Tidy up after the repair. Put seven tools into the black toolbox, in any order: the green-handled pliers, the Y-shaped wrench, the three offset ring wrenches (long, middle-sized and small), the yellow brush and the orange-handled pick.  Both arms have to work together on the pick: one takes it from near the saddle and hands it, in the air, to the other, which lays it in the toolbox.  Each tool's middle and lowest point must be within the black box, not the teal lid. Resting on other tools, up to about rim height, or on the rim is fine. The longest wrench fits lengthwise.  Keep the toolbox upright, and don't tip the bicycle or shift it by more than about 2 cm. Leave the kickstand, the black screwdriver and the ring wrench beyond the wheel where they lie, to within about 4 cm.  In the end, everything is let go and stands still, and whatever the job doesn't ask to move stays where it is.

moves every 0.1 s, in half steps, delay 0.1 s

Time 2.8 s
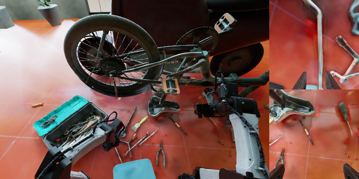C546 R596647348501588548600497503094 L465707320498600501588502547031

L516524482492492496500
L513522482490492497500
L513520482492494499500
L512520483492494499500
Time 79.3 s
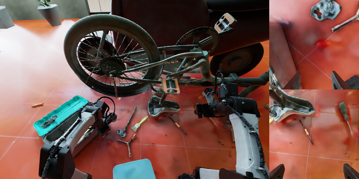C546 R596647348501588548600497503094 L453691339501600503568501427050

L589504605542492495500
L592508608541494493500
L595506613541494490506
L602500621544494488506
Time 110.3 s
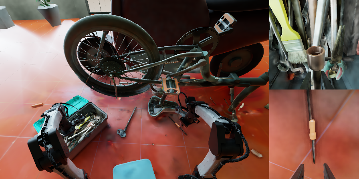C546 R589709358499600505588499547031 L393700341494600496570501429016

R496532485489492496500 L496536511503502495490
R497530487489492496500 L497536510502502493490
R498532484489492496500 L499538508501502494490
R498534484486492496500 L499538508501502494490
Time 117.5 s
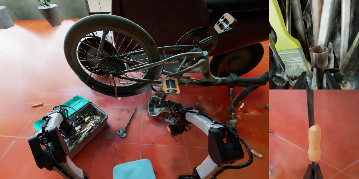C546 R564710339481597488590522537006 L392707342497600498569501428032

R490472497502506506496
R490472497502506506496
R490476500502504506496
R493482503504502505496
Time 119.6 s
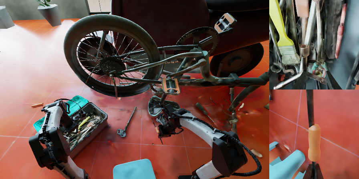C546 R535698333458590489588544518006 L403692342508599491578488438032

R407492505500526528496 L584440497505480478500
R408496504498526527496 L587442497505480478505
R408496504500526528496 L587444497505478478505
R407494508502526529496 L587448497505478478500
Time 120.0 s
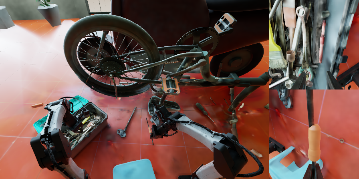C546 R522696331447585492584553509006 L412688342517598491582481445036

R406490511502526529496 L587452494504478476500
R403488513505526529496 L588456491503480478500
R403486516507526531496 L590460487501480476500
R404490518508526529496 L590464484498480476505
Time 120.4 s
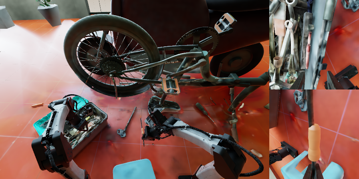C546 R506693328436577496577564500006 L423685342525597493585475453037

R405492522510528528496 L590464482497480474505
R406494526510530528496 L587464481499480473500
R404498528510530528496 L589462480499480473500
R406506529508532527496 L587460481499482473500
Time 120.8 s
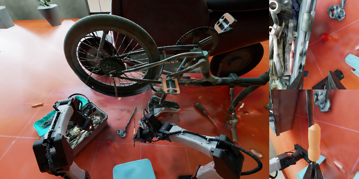C546 R492688326427568503568573494006 L433683340534594493586466461040

R406510529510532525496 L587460484499482473500
R406506529511532527496 L586460485498482471500
R406502529512532528496 L586460485498482471500
R431500535513526523496 L567464490501486476500
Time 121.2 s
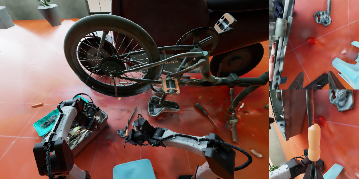C546 R481689325423563510562577489006 L442681338542591492585458468040

R435492537513526523496 L562464491503488478500
R437484540514526524496 L557464495504488479500
R432482536514524524496 L557466495507490479500
R442480533515520522496 L550468498509492483500
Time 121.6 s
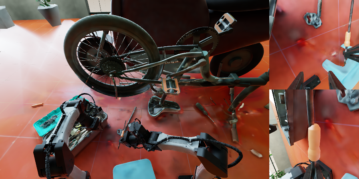C546 R474691325421560516558580485006 L448679337547588492584452475040

R446476535515518522496 L544468501510494484500
R452476536515518522496 L541470503510494484500
R452480533516516520496 L539470504510496484500
R455484531515516519496 L538472503510496484500
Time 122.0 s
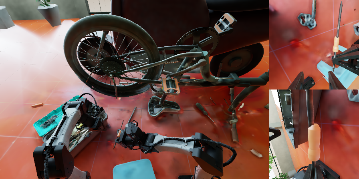C546 R469689325420556521553583484006 L452678336551586492583449479040

R458484528514514517496 L535470503512498486500
R460482530514514517496 L535470503512498486500
R460482530513514520496 L535470503512498486500
R462484530514514517496 L532472502512498486500
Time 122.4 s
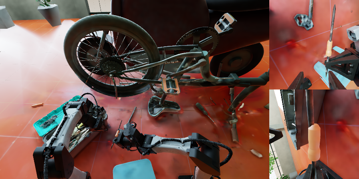C546 R466689325419553523551584484006 L454678336553585493583447480040

R470488529512512516496 L530474502513498487500
R474486528511510514496 L525474503511500488500
R477486529511510514496 L524474504513502490500
R478488527511510514496 L521474504513502490500
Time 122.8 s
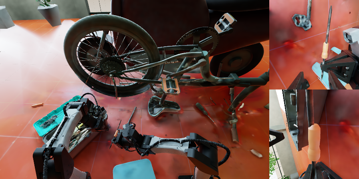C546 R465688326419553524550585483006 L455678335553584493582446481040

R478488527511510514496 L521474504513502490500
R480490526511508514496 L518478503511502491500
R482488522510506513496 L512484503508500494500
R485482517509504511496 L505492503505500496500
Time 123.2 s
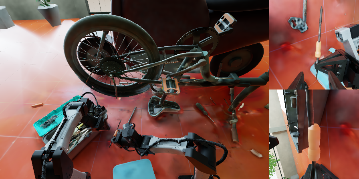C546 R464690328419551528549586484006 L457675336557582497580444478040

R487476513509504511496 L502498503
R491478507506502511496
R493486503505500506496
R497496500
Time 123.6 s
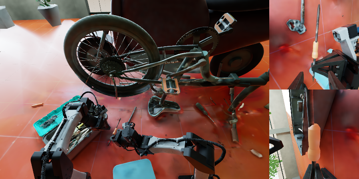C546 R462687329417546531544589486006 L458674336557582498580444478040

hold
R500506497
R500506497
R500504497
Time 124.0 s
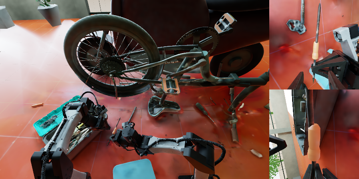C546 R462687329417546531544589486006 L458674336557582498580444478040

hold
hold
hold
hold
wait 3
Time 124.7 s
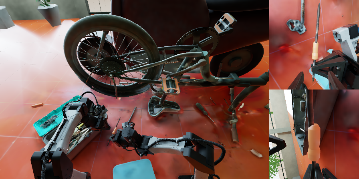C546 R462686329416546531544589487006 L458675336557582498580444478040

hold
R502504499
R502504499
R502504499 L508514504501502502500
R502504499 L518526506
L527540512504504502500
L531544519506504501500
L520532522508502501500
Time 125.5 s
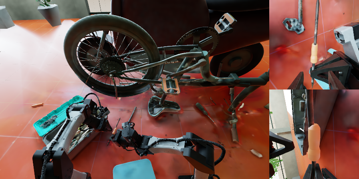C546 R462687329417546530544589486006 L462680335557582495579443476040

L517528522508500501500
L515528522507500502500
L518532516
L511524517
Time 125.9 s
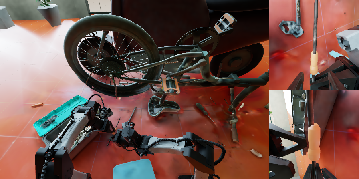C546 R462687329417546530544589486006 L465684336557582496578444473040

L508522517504500502500
L505520516
L507524512
L509526511502500503500
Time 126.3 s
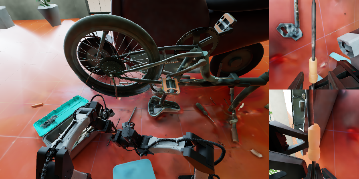C546 R462687329417546530544589486006 L467686337558582497578444472040

L504522512
L504520512
L504520512502500503500
L503518510
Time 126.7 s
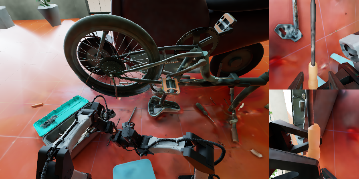C546 R462687329417546530544589486006 L469688337558582497578444471040

L500516510
L497512510500500503460
L496512508500500503460
L498510507498500501482
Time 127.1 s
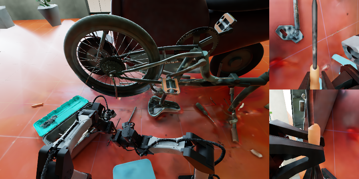C546 R462687329417547530545588486006 L468689338556583498579446470014

L504506505496500498487
L504506505496500498488
L504506505498500497488
L504506505
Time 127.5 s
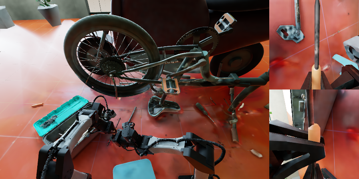C546 R463687329417547530545588486006 L468689337556583497579446470014

R500496500 L501502504
R498496501 L501502504
R498494501 L501500504
R498494501 L501500504
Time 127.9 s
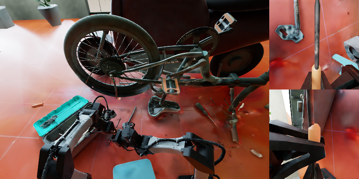C546 R463688330418548531546588486006 L469689338557582497578445470014

R498494501 L501500504
R498494501 L501498504
R498494501 L501498504
R498494501 L500498503
R498494501 L500498503
R498494501
R498494501
R497494500
R497494500
R497494500
R497494500
R499494498
R499494498
R499494498
R499494498
R499494498
R499496498
R499494498
R499494498
R497496500
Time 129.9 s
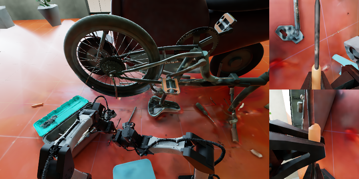C546 R463688330418547531545588486006 L469689338557582497578445470014

R497496500498500501528
R499496498498500501528
R499500498497500500519
R508516501495502491500 L497504493
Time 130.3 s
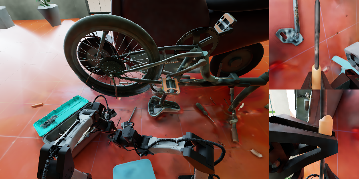C546 R461685329415543530541590488032 L469689339558582499578445470014

R510518503495504491500 L495504491
R510518503495504491500 L495504491
R527508496495504491500 L495504491
R544496488495502491500 L498502491
R565482482495502491500 L479496499
R578472476495502491500 L459490507497502505490
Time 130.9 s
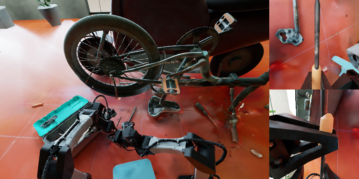C546 R465681327415543530541590488032 L468689339558582498578444470014

R582468475497502493500 L437482514499504508490
R584480477494502489500 L423474523503508510490
R584500477493502485500 L417474521506512513490
R581510476491502482500 L413480513505516519490
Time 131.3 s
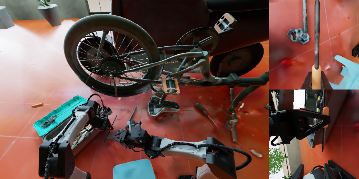C546 R474670323413538531537592490032 L457686344556583501579447470014

R569520481492502481500 L411488507503518523490
R560524485492502481500 L408490504503520526490
R545536492492502481500 L407494502504522527490
R536544497491502482500 L406494504504522527490
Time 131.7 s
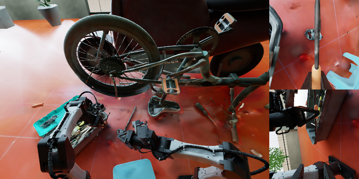C546 R479666321413539531538592490032 L444684348548588502582456464014

R530548499492502483500 L406498504504522527490
R528546500492502483500 L404498505504522530490
R527542502493502485500 L406504504505524532490
R525536503494502487500 L406508504506524533490
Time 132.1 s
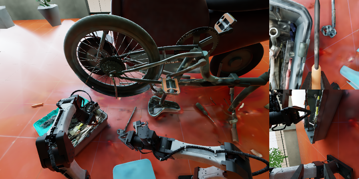C546 R480668321414541530540591489032 L433684351539592503584466457014

R522532503496502488500 L407522505507526535490
R516520500497502493500 L408532510509526537490
R507510499 L418548519513526538490
L427562527517526540490
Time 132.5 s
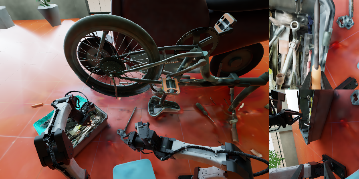C546 R483672321417546530544589486032 L421688353525597505582481447014

L444578527514522537490
L454576526513518533490
L463558527513514526490
L467548526512510521490
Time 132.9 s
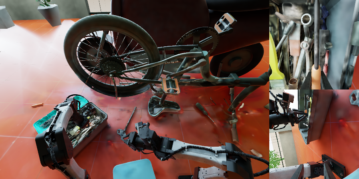C546 R483672321417547530544588486032 L417698354517598507580491441014

L475542523509508518490
L478542517505508516490
L482538512503506513490
L483534511503506513490
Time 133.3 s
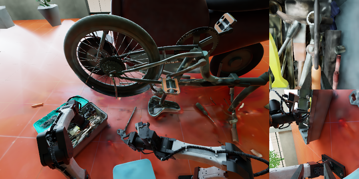C546 R483673321417547530544588486032 L415704355513599510579496439014

L486530508502506512490
L486528508502506512490
L489528506500506510490
L490530503499506508490
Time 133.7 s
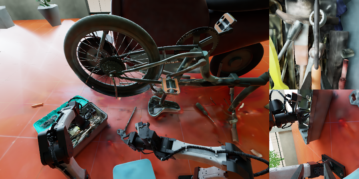C546 R483673321417547530544588486032 L415706357512599512579498439014

L491524502499504508490
L492520499496504508490
L493516498496504508490
L493512498496504508517
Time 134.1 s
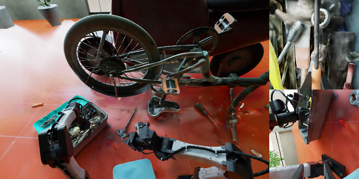C546 R483673321417547530544588486032 L414707357511599513579499439014

L493512498496504508517
L493512498495504507514
L495512497495504507500
L495506497
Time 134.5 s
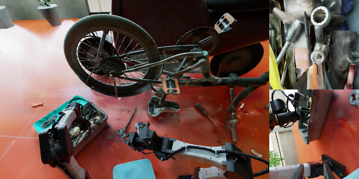C546 R483673321417547530544588486032 L414709357509599511578499438029

L496500501
hold
hold
hold
